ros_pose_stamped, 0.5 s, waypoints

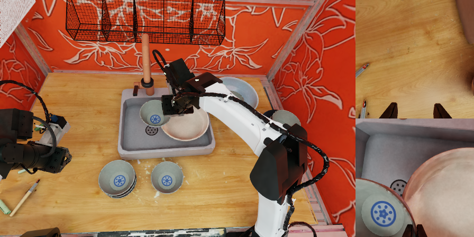R 412 -23 153, 35 28 -89, 23 -95 -20, 5. L 238 305 146, 37 -10 -92, -25 -97 0, 38. Camera 0 0 717, 56 -7 -83, -3 -100 7
right_pose: {position: {x: 0.4123, y: -0.0229, z: 0.1531}, orientation: {x: -0.968, y: -0.096, z: -0.195, w: 0.124}}
right_gripper: {position: 0.0055}
left_pose: {position: {x: 0.2384, y: 0.3054, z: 0.1457}, orientation: {x: 0.973, y: -0.121, z: 0.194, w: 0.026}}
left_gripper: {position: 0.0382}

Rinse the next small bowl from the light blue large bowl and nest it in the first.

right_pose: {position: {x: 0.4122, y: -0.0183, z: 0.1911}, orientation: {x: -0.892, y: -0.120, z: -0.426, w: 0.090}}
right_gripper: {position: 0.0000}
left_pose: {position: {x: 0.2381, y: 0.3053, z: 0.1453}, orientation: {x: 0.973, y: -0.123, z: 0.196, w: 0.023}}
left_gripper: {position: 0.0385}
